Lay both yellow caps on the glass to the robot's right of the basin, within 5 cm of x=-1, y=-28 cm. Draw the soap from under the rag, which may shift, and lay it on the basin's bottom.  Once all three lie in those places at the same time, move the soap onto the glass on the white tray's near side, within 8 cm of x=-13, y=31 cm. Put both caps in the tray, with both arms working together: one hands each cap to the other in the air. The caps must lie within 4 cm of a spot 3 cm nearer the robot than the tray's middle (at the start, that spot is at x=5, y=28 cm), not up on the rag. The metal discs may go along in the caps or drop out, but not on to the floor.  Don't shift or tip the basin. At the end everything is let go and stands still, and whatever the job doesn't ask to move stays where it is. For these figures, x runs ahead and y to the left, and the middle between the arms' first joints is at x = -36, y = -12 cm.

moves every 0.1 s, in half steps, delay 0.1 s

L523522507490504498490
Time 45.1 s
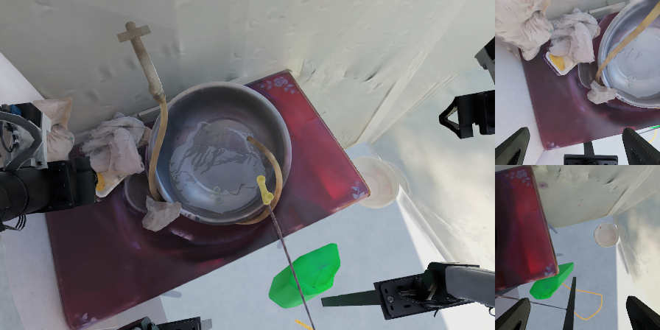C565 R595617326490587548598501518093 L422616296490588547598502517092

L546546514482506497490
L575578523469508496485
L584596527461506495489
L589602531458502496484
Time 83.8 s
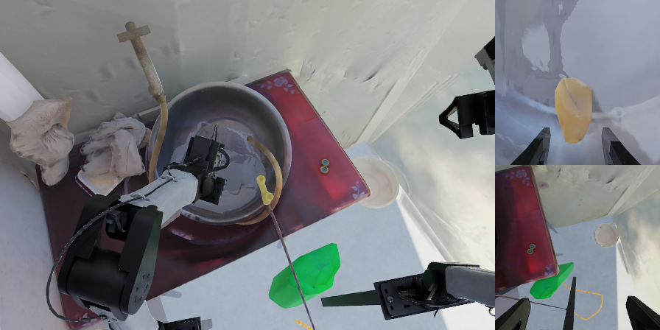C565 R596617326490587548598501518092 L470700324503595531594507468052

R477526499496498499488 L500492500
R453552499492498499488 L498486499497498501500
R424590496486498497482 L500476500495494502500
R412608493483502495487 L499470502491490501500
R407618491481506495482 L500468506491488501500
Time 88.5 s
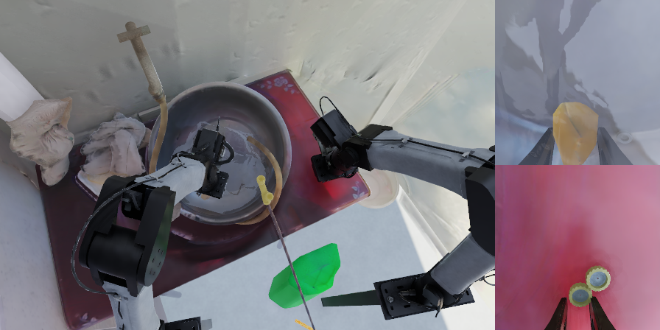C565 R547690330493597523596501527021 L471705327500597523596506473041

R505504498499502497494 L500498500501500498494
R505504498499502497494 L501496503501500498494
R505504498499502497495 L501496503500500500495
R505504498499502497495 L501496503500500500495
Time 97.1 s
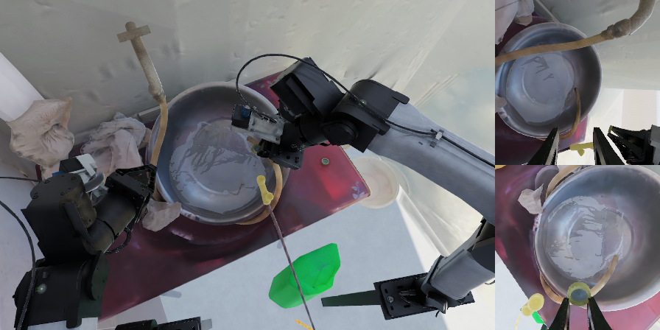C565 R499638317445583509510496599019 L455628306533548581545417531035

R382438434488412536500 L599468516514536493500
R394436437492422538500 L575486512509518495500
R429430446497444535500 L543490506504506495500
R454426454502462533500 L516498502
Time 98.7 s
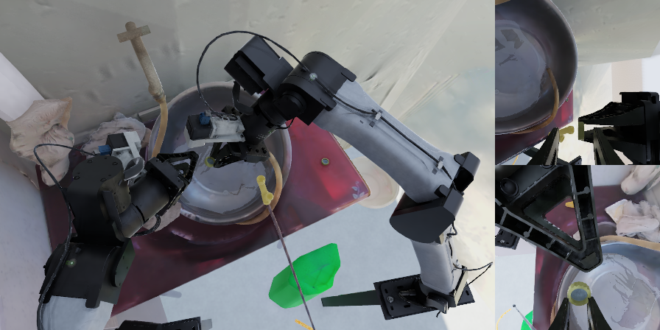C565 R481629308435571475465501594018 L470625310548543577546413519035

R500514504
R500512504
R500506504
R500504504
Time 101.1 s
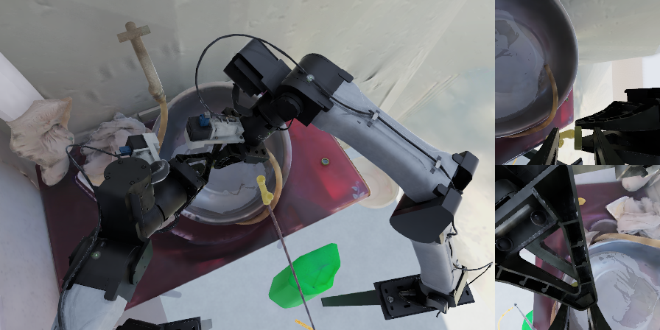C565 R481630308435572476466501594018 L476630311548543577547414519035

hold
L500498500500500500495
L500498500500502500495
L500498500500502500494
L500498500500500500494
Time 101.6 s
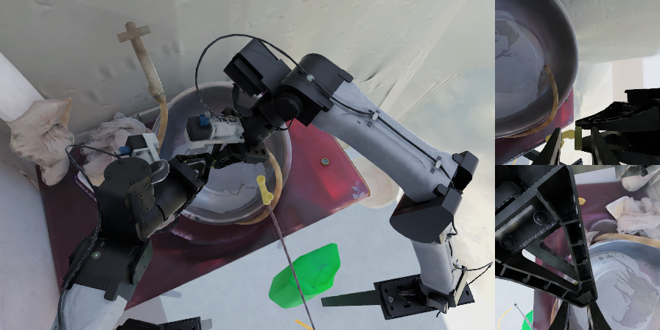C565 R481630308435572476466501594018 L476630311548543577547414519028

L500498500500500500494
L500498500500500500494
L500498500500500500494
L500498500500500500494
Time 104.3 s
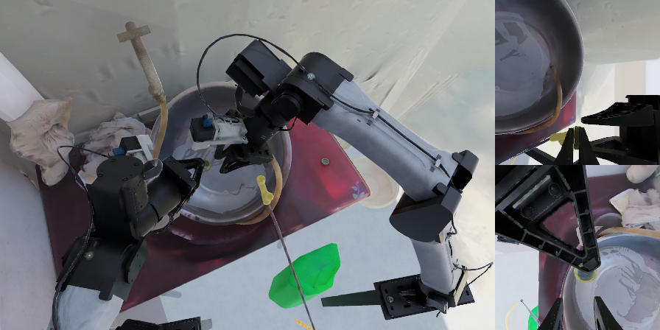C565 R486632309440575473467507594031 L470630310544547577546415526007

R582430532515520510500 L423478472501478498500
R590438518519540505500 L412510472493460497500
R593446511523558501500 L406534476486446497500
R593466509521576495500 L397558477479432494500
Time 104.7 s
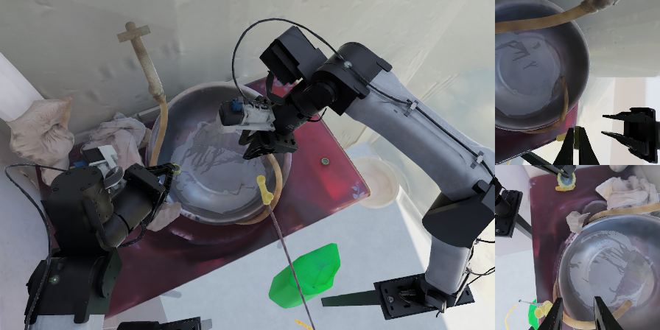C565 R499627314434575494487497599031 L455628305529548583537415536007

R594484513517586490500 L384582478471422493500
R596504523512592485500 L376594481469420492500
R596514525510594485500 L374596482471420491500
R606534536502592484500 L374608491477432489500
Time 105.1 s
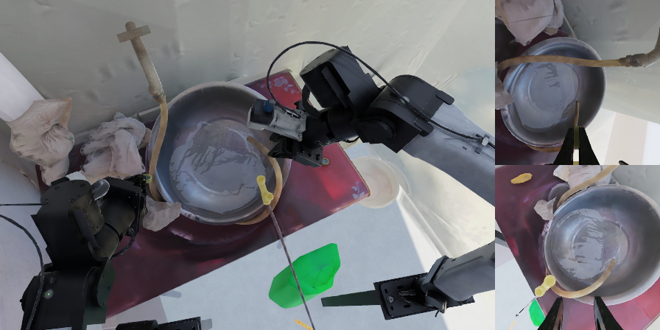C565 R511630316442579521523491597031 L440636303503557582519419556007

R617546542493588484500 L375618500481442488500
R625564549482582484500 L380628511482454484500
R631574554475580486500 L390636512484464481500
R628582551471578486500 L404632516488474480500
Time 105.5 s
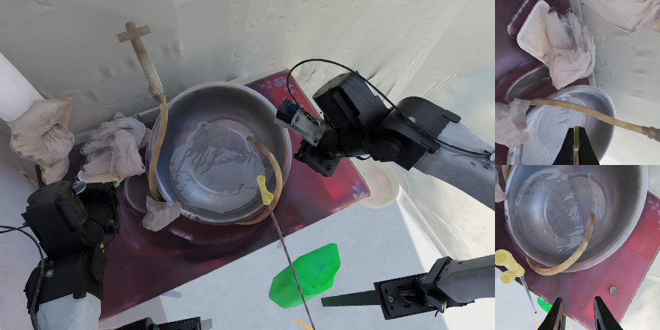C565 R528644322464588531559496580031 L417653306481563576495423563007

R615586541471576486500 L420632518489480479500
R594594535473576487500 L445618530491488484500
R582606532473580487500 L464612537493492486500
R563604531479570487500 L482596536494496489500
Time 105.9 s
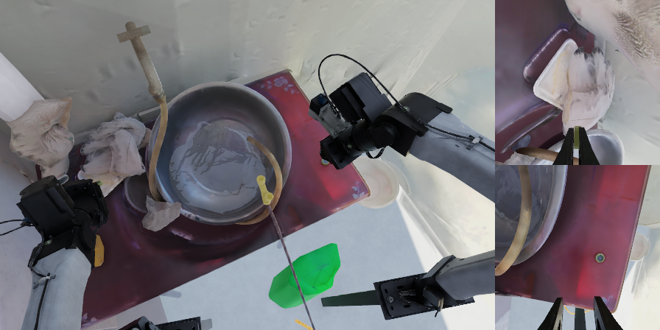C565 R544660328483595525586502552031 L404670314478565572485424564007

R547598534487560490500 L490582530493498491500
R530582527494540493500 L498548516496500494500
R522568521500526496500 L499518508
R514536514501514496500 L500496506
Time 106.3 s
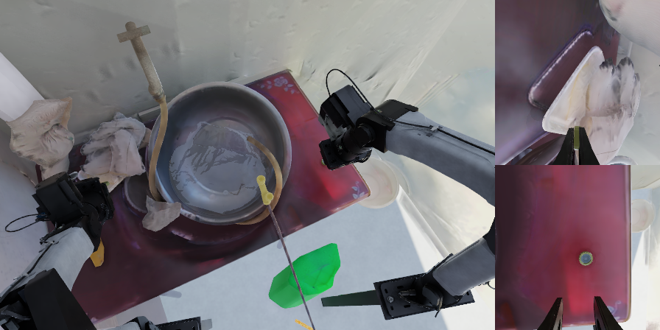C565 R549677332492597521595502530031 L403681317480570569481428567007

R513512510501508496500 L500494506
R512498509503506497500 L500498504
R512494509505504498500 L500498504
R512494509505504498500
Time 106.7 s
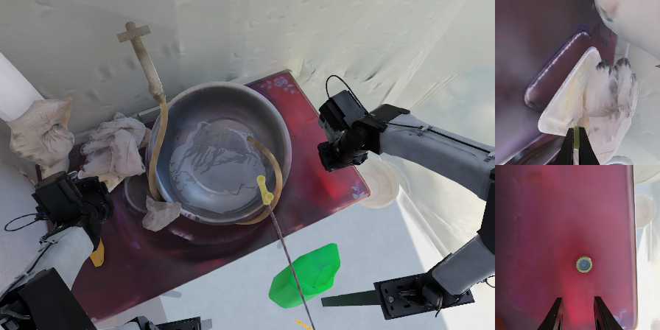C565 R549679332492598520596502528031 L402680318479569570481427566007

R512496509505504498500
R510496506505504498500 L503504499
R505494504 L503504499
R503492503 L503504497
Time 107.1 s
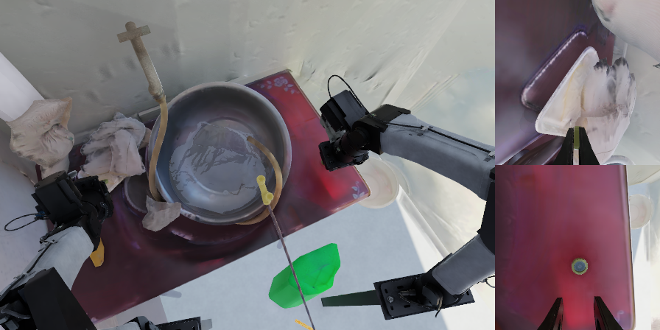C565 R550679333494598521596500527031 L402680318480568570481427566007

R499492502 L503504497
R499492502 L501504496
R497492501 L501504496
R497492501 L501504496
R497492501 L501504496
R497494501 L501504496
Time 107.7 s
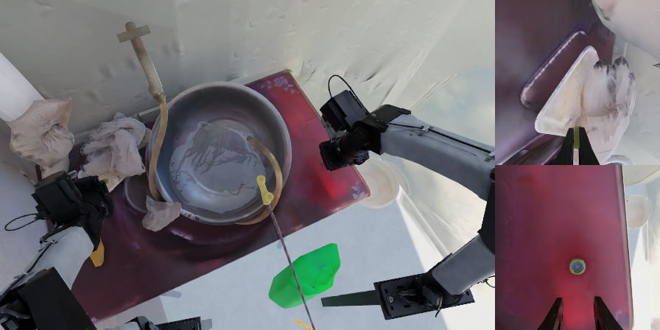C565 R550679333494597522597500526031 L402680318480568570481427565007

L501504496
L501504496
L501504496
R498516506 L501510503
R496532511 L498516510498498499500
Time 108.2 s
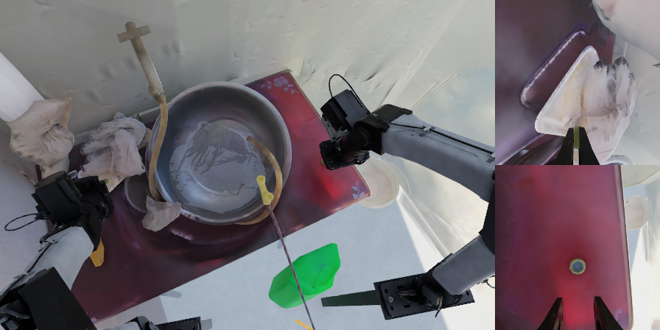C565 R550678334493597524597500526031 L402680318480568571481427565007

R498550510 L498524516
R502568507491498494500 L496524522498496499500
R506572500488498493500 L492514525
R508566497488498493500 L490508526
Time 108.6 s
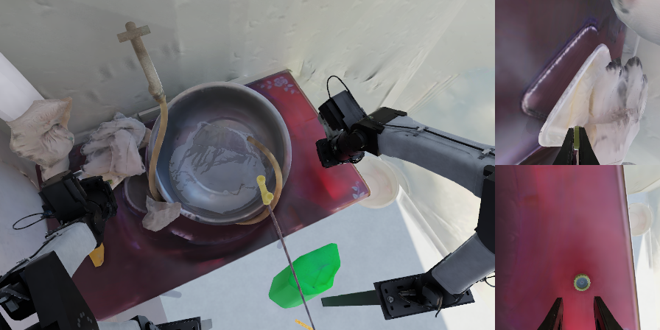C565 R548683337492596526597501526031 L403686320482570569480428567007

R506552496491498494500 L485500526503496503500
R506544496493498495500 L484500524503496503500
R507538492491498494500 L487498516
R508534490491498494500 L489498511
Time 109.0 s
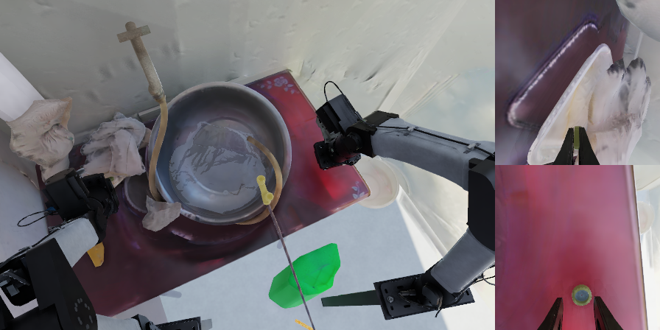C565 R548686338492596526597501526031 L402686323481568571480427565007

R507530492491498494500 L491498507
R507530492491498494500 L491498507
R507530492491498494500 L491498507
R507530492491498494500 L491498505
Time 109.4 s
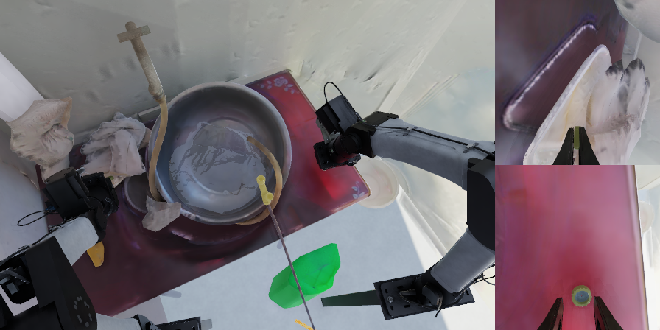C565 R548687338493596525597501526031 L402686323481568571480427565007

R507522494493498497495 L494498504497496503510
R504512495496498499495 L496498500497498501510
R501506496498498499494 L497496501499498502506
R500504496498498499494
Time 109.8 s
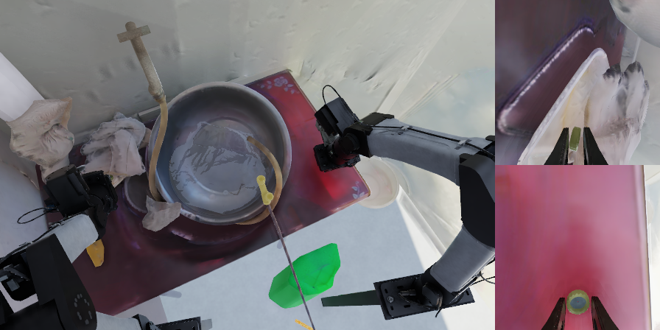C565 R549690337494597523597500526024 L401686324480569570480427566016

R497502497498498499494
R499502497498500499494
R498502499500500500494
R498502499500500500495
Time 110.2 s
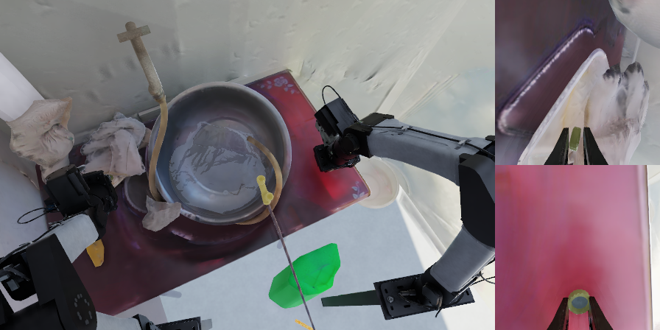C565 R549690337494597523596500526020 L401686324479569570480427566016

R500502500500500500495
R498502499500500500507
hold
hold
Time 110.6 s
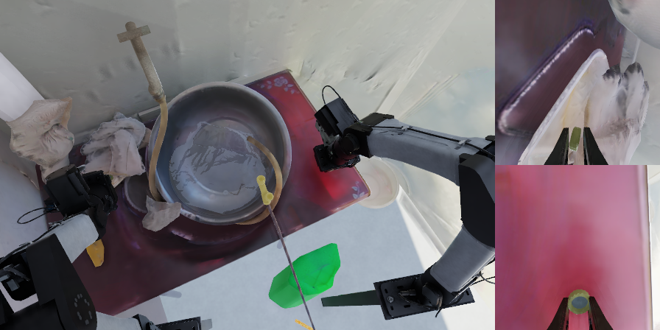C565 R549690337494597523596500526020 L401686324479569570480427566016

hold
R502484494 L501494496
R504468491 L502492490
R500428485504494501500 L505482483
R495388481509488506500 L508472475
R474344490525470514500 L513454462
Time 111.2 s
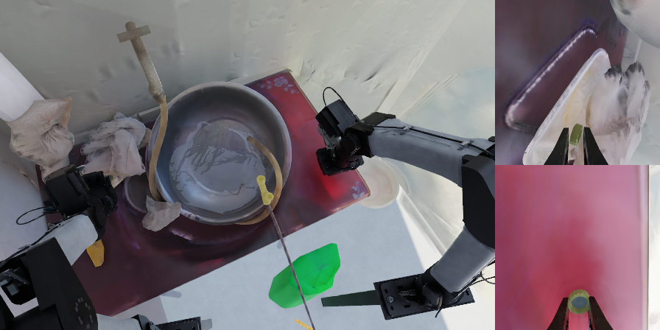C565 R553687331498599515596497527020 L402684322479569569479428566016

R451312498540452524500 L520446450501504503500
R430308492544438526500 L533428438501510509507
R422316480542432525500 L544412431500518517507
R402336470541430522500 L561398427497530529510
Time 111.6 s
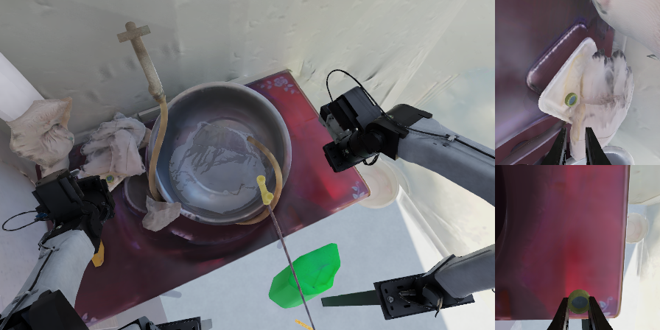C565 R546663329484594529586499551020 L407672312480570568482429568023

R391346466539430520500 L572394427495538539507
R382350460540432518500 L584392439496546542508
R383350458540434518500 L582384451500548543505
R384360456535436520500 L588378483515556534500
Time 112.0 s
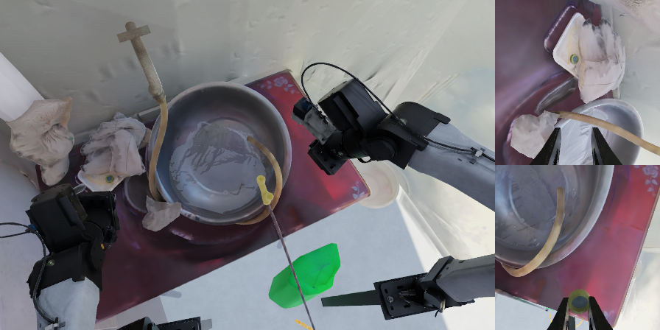C565 R527645323466587536563493577020 L422655299483571568508432573034

R386370457531434521500 L600382503523564522500
R385406459518430520500 L617396520529574507500
R383442458506426517500 L634402531532582495500
R382468456493420517500 L646406534532588489500
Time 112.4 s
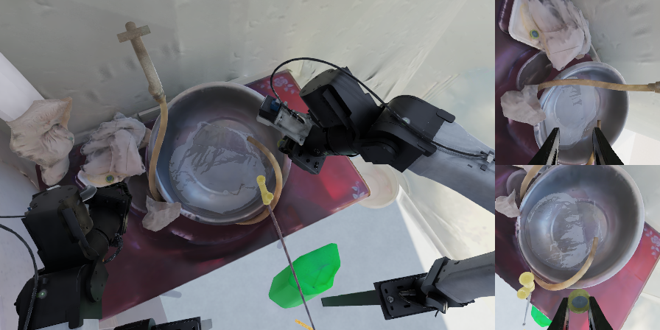C565 R510632318448580530535488593020 L438638301501561579534425557034

R378472450488414519500 L652402534536590486500
R377468447487412523500 L645422531531580486500
R376462443488410525500 L635450528524568488500
R388458445489418528500 L609480519516546491500
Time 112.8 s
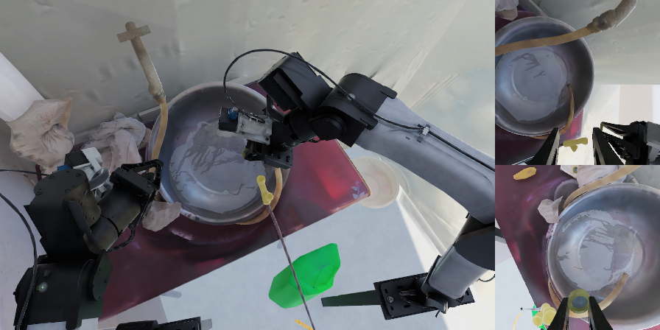C565 R492635314442581498497500600020 L459625307536547581546416528034

R402456448491426529500 L584498516510528495500
R436454460496450526500 L548508508503514497500
R462452472502470527500 L522514504499506497500
R486450475503482520500 L505518504
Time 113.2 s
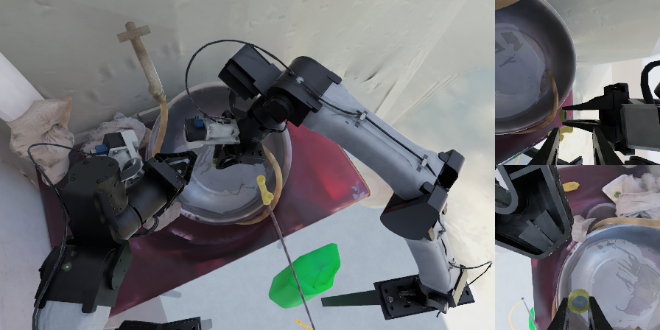C565 R481636310440577478471505596020 L470624309547542578547414519034

R491450479502488518500 L505518504
R494452483502492516500 L505516504
R494456483501494513500 L505518504
R497460486502496512500 L506516500
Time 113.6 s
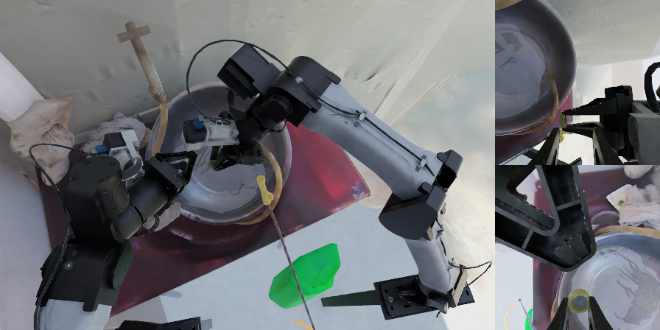C565 R480635309439575475467504594020 L470625310547542578547414519034

R497462490503496510500 L504510500
R500472494502498507500
R501478496
R503494497
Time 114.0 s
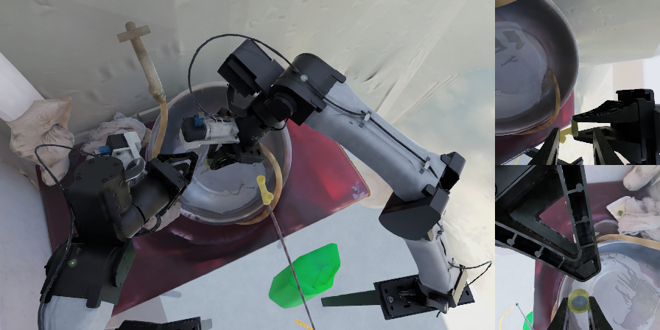C565 R479631308436572475466502594020 L470626310547543577547414519034

R504496500
R504498500
hold
hold
